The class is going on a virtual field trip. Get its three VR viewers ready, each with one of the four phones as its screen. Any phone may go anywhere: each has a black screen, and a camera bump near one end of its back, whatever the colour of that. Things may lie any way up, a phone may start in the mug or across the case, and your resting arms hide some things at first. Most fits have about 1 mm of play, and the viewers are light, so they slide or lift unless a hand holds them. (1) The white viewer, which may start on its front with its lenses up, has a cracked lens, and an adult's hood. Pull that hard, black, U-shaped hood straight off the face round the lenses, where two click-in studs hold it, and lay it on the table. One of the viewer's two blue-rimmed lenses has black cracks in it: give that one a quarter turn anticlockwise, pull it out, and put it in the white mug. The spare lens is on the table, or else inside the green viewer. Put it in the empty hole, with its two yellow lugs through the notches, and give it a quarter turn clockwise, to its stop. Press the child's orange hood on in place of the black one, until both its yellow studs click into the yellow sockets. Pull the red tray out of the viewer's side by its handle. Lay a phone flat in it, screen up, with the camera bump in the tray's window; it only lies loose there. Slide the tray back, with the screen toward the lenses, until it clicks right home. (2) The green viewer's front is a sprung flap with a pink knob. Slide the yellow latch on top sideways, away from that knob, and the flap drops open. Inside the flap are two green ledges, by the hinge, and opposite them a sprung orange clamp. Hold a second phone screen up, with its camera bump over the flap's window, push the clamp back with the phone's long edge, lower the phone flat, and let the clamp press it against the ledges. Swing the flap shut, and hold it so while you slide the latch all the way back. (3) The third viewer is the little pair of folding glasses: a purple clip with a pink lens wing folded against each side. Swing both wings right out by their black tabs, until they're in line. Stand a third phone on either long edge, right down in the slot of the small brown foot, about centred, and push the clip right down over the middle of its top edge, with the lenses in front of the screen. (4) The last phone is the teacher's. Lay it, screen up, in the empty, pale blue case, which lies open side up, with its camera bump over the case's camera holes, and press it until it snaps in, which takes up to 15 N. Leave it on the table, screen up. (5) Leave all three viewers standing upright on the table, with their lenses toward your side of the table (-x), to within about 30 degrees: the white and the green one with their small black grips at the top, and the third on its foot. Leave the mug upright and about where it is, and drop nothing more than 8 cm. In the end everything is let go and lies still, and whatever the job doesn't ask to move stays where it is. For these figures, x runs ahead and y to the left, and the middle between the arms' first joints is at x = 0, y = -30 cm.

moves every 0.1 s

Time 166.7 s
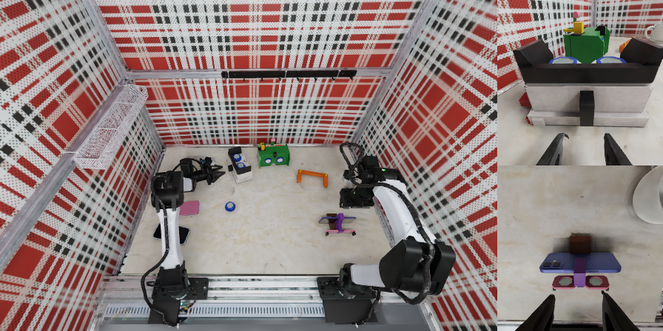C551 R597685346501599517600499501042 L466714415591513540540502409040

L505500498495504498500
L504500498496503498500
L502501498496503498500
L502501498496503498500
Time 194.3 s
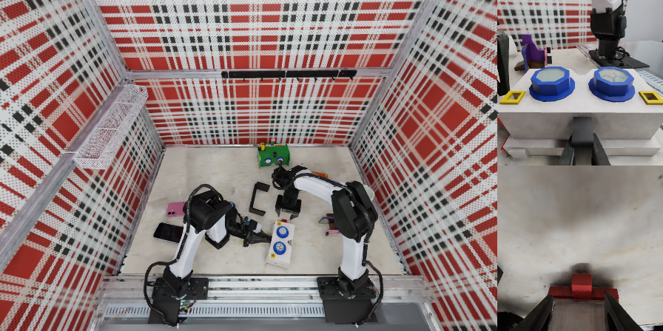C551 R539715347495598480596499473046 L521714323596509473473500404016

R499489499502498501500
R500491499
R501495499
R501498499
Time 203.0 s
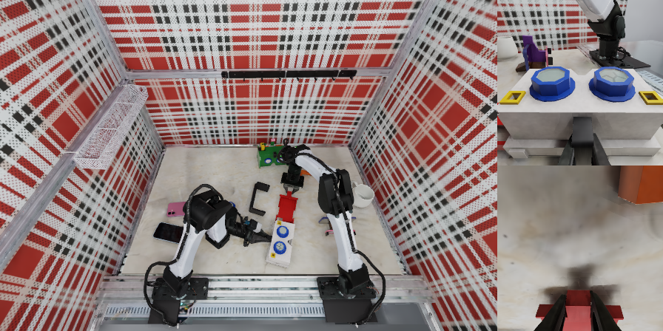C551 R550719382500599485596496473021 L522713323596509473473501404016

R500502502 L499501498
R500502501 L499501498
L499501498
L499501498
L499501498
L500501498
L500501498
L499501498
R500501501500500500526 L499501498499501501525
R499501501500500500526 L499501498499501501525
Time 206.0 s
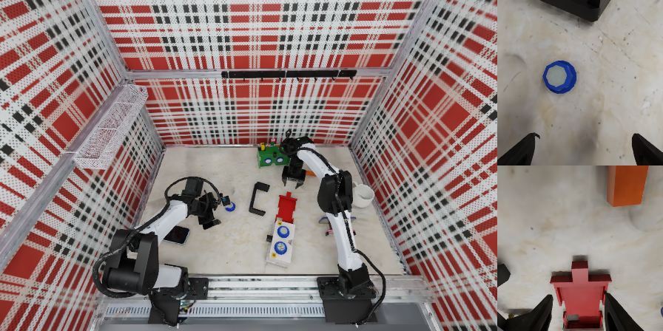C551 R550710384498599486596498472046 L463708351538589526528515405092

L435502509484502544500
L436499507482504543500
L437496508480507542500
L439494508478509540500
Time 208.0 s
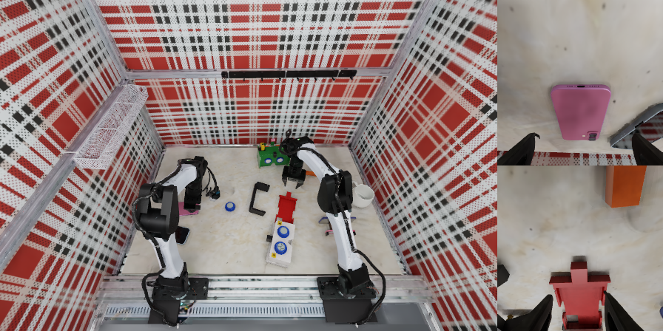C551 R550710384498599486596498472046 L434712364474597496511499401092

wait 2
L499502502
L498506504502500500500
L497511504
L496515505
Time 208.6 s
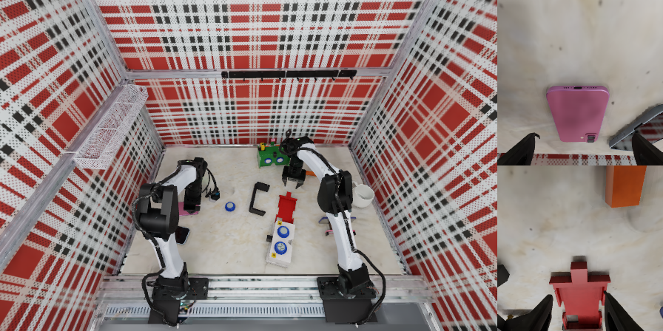C551 R550710384498599486596498472046 L433713363474596496511498401092

L495516507
L495517508
L495519508
L495521507502501501500
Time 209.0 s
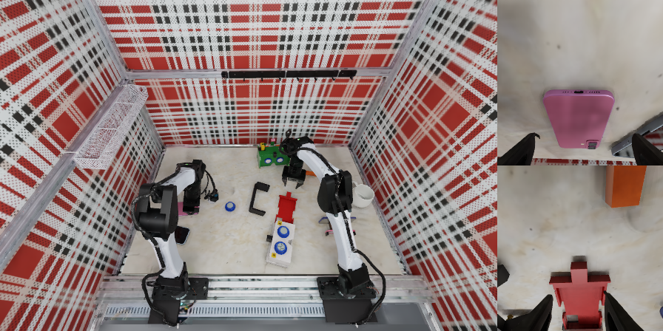C551 R550710384498599486596498472046 L431716363474596497511500401092

L495522506
L495522505
L497519505501500500500
L498515505500500500500
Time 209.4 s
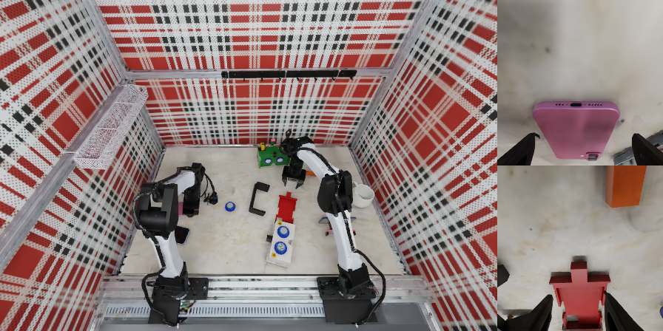C551 R550710384498599486596498472046 L430721362473596497511500401092

L499512505
L500509505
L500508504
L500507504
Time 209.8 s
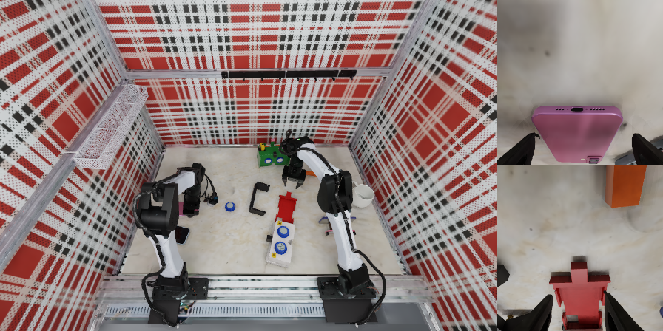C551 R550710384498599486596498472046 L430722363473596497510500401092

L500507504
L500506503
L500503503
L500501502
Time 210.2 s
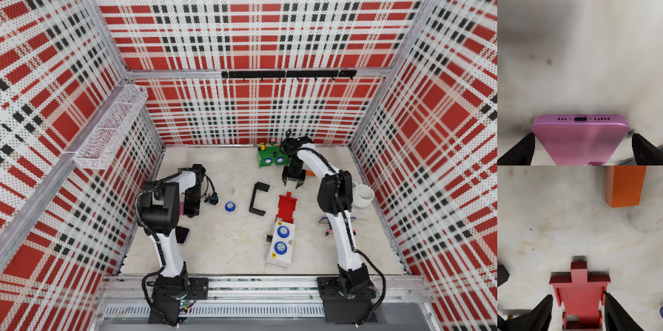C551 R550710384498599486596498472046 L430723363473596497510500401092

hold
hold
hold
hold
L500500500500500500467
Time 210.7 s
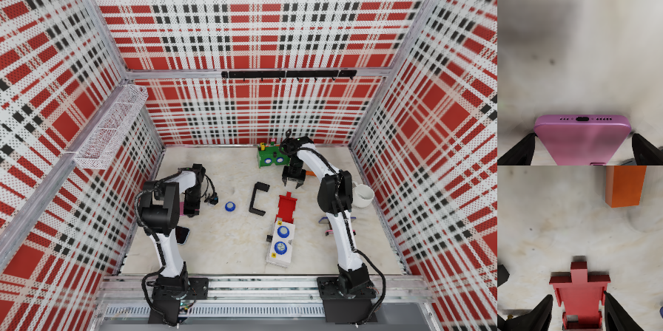C551 R550710384498599486596498472046 L430724363473596497510500401084

L500500500500500500467
L500500500500500500483
L500500500500500500489
L500500500500500500489
L500500500500500500489
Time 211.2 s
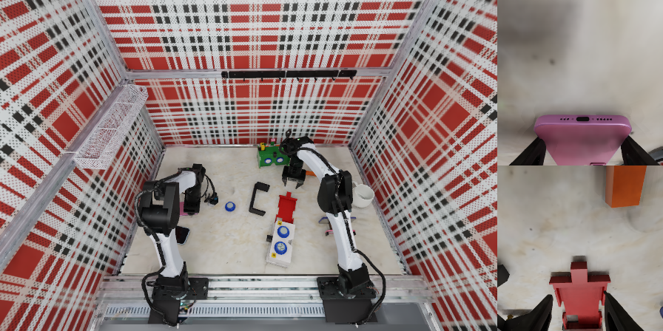C551 R550710384498599486596498472046 L430724363473596497510500401071

R492491503511492506540 L505486495498500497490
R484482506522485512540 L511471489496501495490
R483470495529478516528 L534456483496502483490
R479451493537473520507 L555443480498503473490
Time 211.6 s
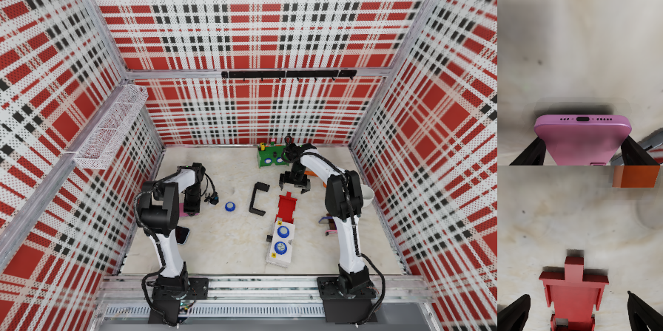C551 R550711378494600494599505484090 L433720361480598492510494401071

R479446489539472522500 L571435477501504464490
R481451487538471521500 L582435474502505460490
R482459484536471520500 L585440469500505458490
R483462482535471520500 L585444467499505458490
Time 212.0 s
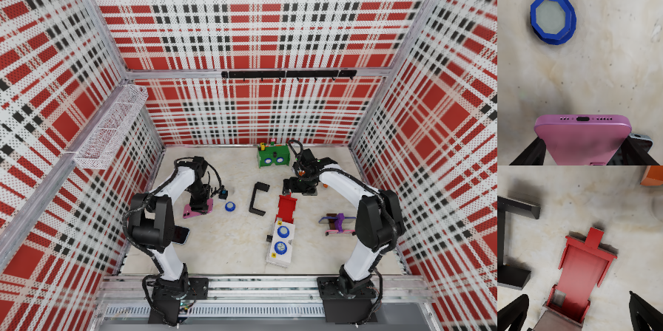C551 R549699368475595519597522513092 L454704355514599495503494400071

R482461479535471520500 L586442471500505457490
R481457478535470521500 L587439475502505456490
R481456477536470521500 L587436476502504455490
R482456476536470521500 L587434475501504454490
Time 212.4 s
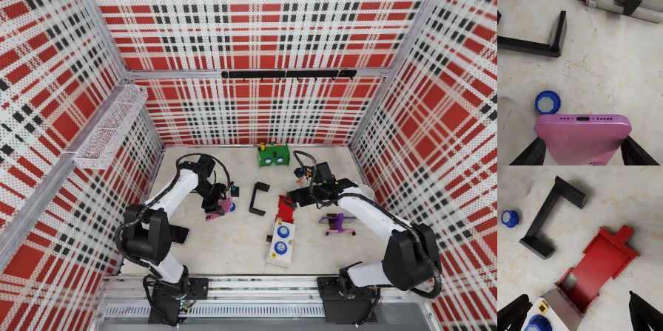C551 R546692356453582533584530544092 L477691348547588493495495400071

R482458473536470521500 L586432475501504453490
R482457471536469521500 L586430475501505452490
R483456469536469521500 L585426476502506451490
R484456467536468521500 L585422476502507451490
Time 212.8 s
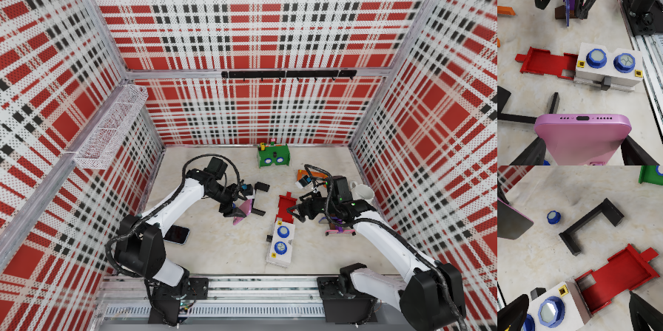C551 R544684346431562538564527572092 L500679340575566491490498401071

R485456464536468521500 L580423474503508453490
R486457461536468521500 L575423472503509454490
R487458461536469521500 L555438475503509464490
R489458461536470520500 L538450479504508473490
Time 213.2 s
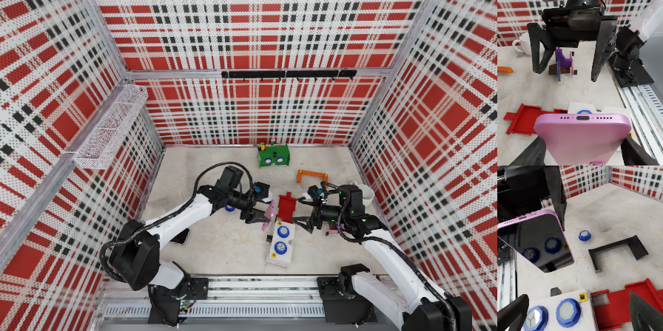C551 R542674336413537533540513591092 L520671332590541486486498401071

R487464466533474518500 L521457486505507480490
R485469469530477516500 L511462490506506484490
R483481479520484511500 L507464492506505487490
R483490489513490506500 L505467491506506488490
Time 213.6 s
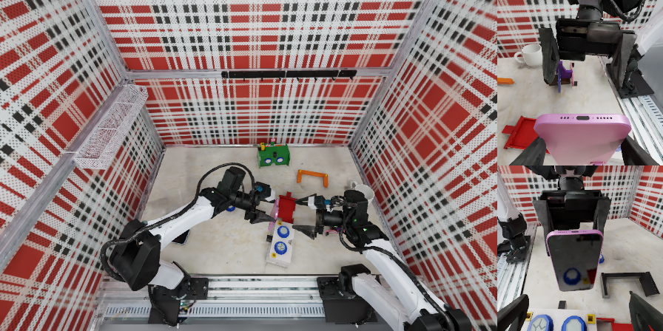C551 R538669329405520523523497597092 L523669332592536486486498401071

R487493493508494504500 L504468490506506489490
R493495496506497503500 L504469490506506489490
R498497499504499502500 L503471491506505490490
R499497499504500502500 L503477493506504492490
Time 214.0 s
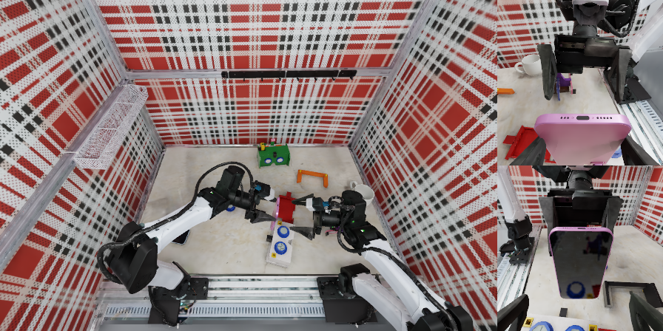C551 R536668328404518521520494598092 L524663331594530484483502402071

R499498499503500502500 L502486496504503495490
R499497498503500502500 L502495500
R499498498503499501500
R499498499 L501501502
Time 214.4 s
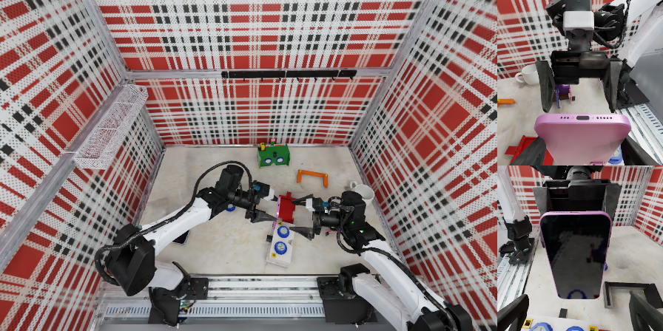C551 R536668328404517521520493598092 L524660330595527483481505402071

R500498499 L501501502
L501502502
L501502502
L501501502
L500501502
L501501502
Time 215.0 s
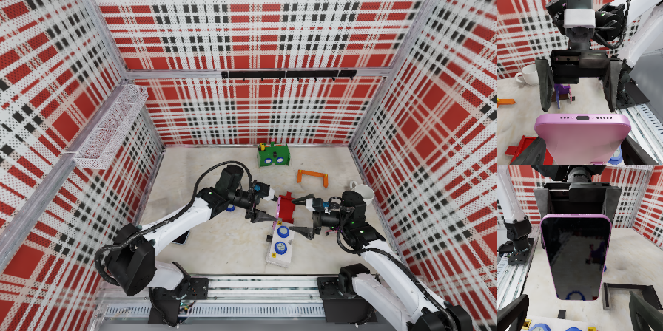C551 R536667328404517521520492598092 L524660329595527483480505402071

L500501502
L500501502
L500501502
L500501502
L500502502
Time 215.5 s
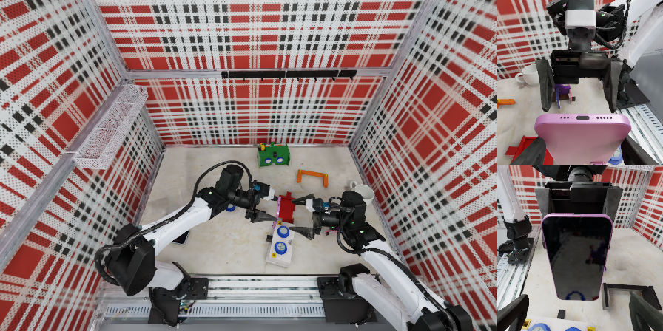C551 R536667328404516521519491598092 L524660330595527483481506402071

L500502502
L500502502
hold
hold
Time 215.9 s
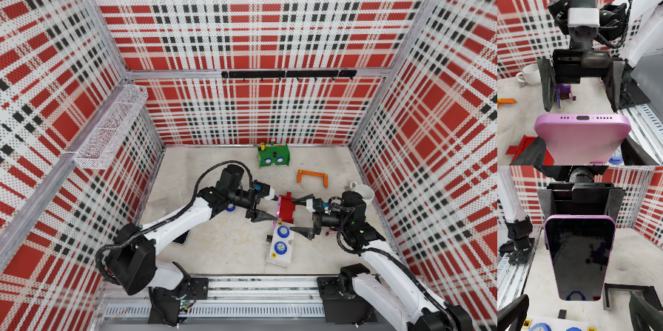C551 R536668328403516520519492598092 L525660330595527483481505402071

hold
hold
R497500502500501500500
R495499505500502500500
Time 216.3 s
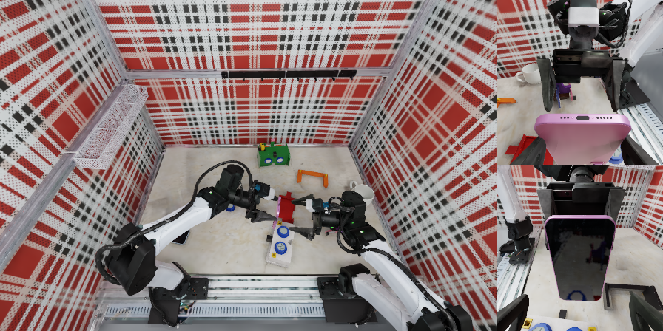C551 R536668327403517520519492598092 L524661330595527483481505402071

R492500506
R491500509501503500500
R491500509501504500500
R491501511500504500500
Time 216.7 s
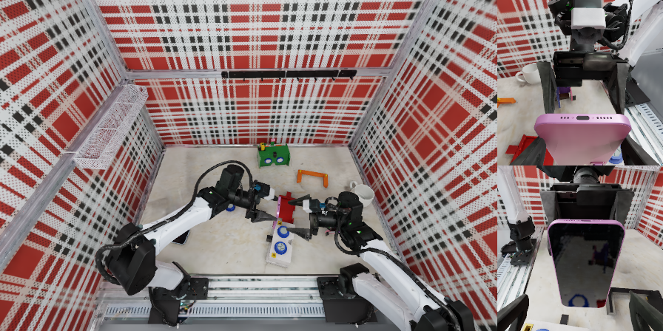C551 R533668327403516518517492598092 L524661330595527483481505402071

R490501511500504500500
R490500511501504500500
R490499511501504501500
R490499511502504501500
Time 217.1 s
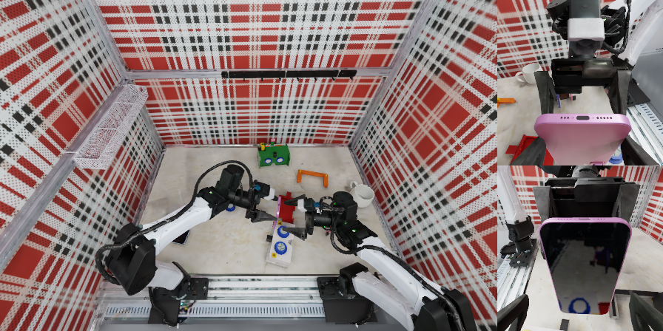C551 R529669328403517518517494598092 L524661330595527483481505402071

R490498511502504501500
R490496511502504501500
R490497510502504501500
R490497510502504501500
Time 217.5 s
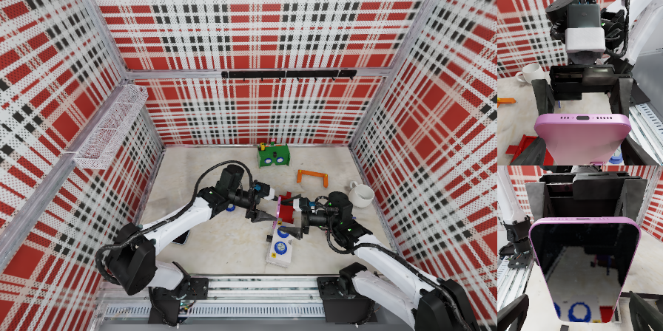C551 R526670329403518517517495598092 L524661330595527483481505402071

R492498509502503501500
R494498507502503500500
R496498507502503500500
R497496507502503501500
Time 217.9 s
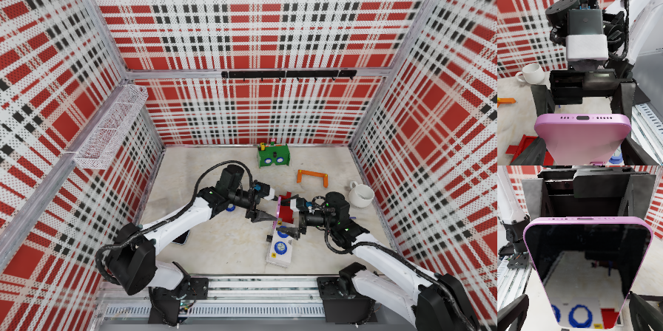C551 R525671329403518517516495599092 L524661330595527483481505402071

R498496507502503501500
R499496507502503501500
R499496507502503501500
R499496507502503501500
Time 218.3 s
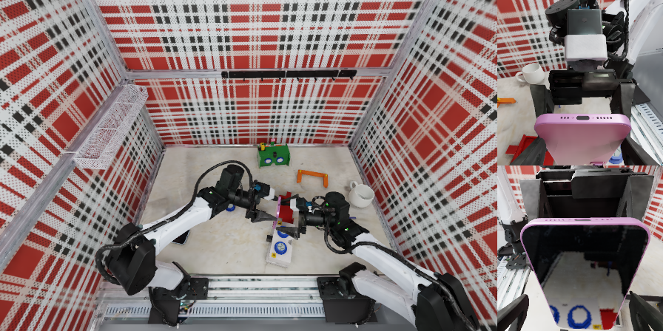C551 R525671329403518518517494598092 L524661330595527483481505402071

R499497506
R499497504
R499498502
hold
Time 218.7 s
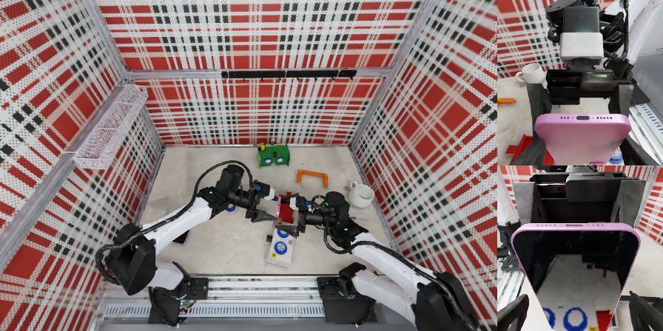C551 R524670330403517520519493598092 L524661330595527483481505402071

hold
hold
hold
R500500500500500500467
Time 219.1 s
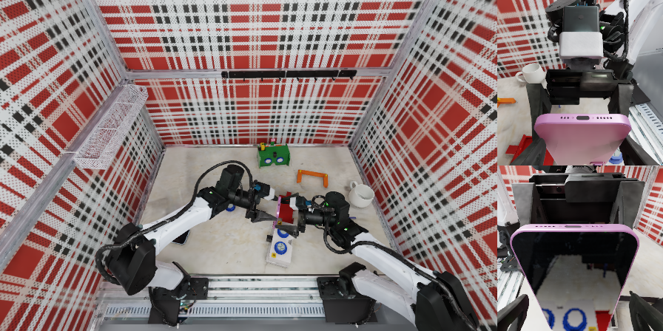C551 R524670331404517520519493598084 L524661330595527483481505402071

R500500500500500500467
R500500499500500500482
R500500500500500500489
R501500500500500500489
R500500500500500500489
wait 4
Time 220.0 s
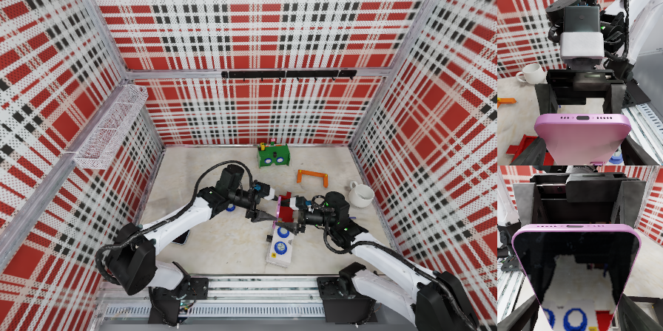C551 R524670330403517520519493598071 L524661330595527483481505402071

L500500499500500500520
L500500499500500500520
L500500499500500500514
hold
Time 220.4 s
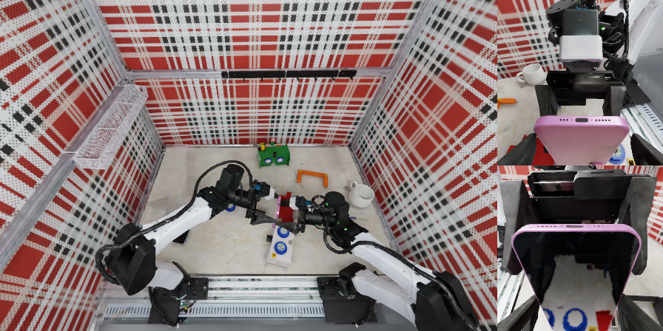C551 R524670331404517520519493598071 L525660330595527483481506402090

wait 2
R513504501494504497490 L487499498500502500500
R526508502489508494490 L474496497500503499500
R529513512482518490490 L467505499501504496500
R524514522478525487490 L465514502503504494500
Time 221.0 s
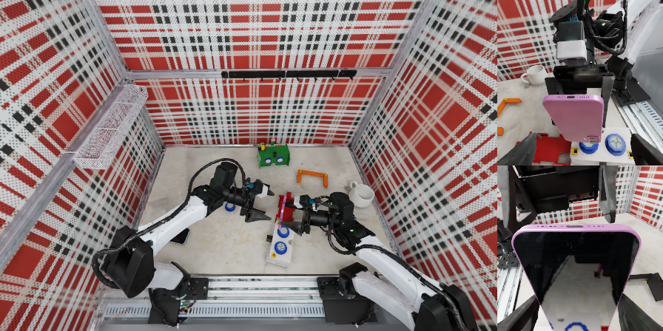C551 R531674333408526528530504595071 L518659332595525484481509402090

R517513528476529485490 L476541496501505493500
R517510531476531485490 L486562493500505493500
R518511531477531485490 L492573489499506492500
R519513531477532485490 L494575492500506492500
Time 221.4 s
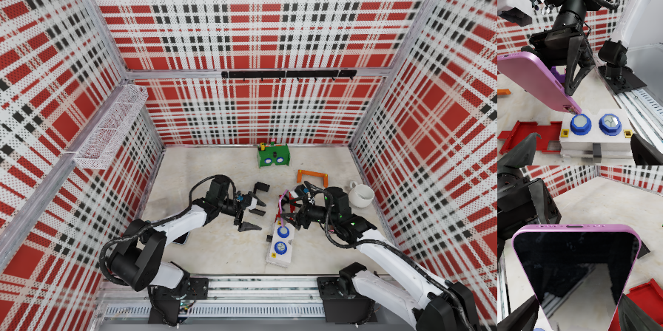C551 R534679340424549542557519580071 L513680330596520479477506403090

R518514530477532486490 L494572493500505492460
R518513529477531486490 L495568492500505491460
R518513528478531486490 L498564491499503493470
R518513528479531486490 L501559491497501495490
